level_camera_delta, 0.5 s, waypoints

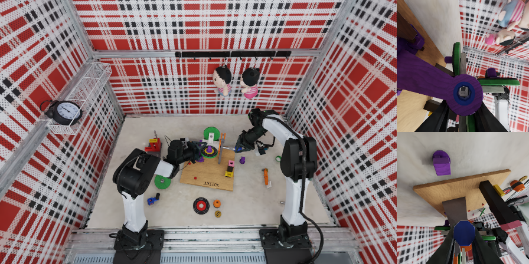R 198 753 512, -54 83 -13, -17 -26 -95, 26. L 29 749 525, 81 19 55, 5 -97 26, 40. Camera 880, 0 77 64, 100 0 0

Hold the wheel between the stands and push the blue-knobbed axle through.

R499498500500500501536 L501498501501501500460
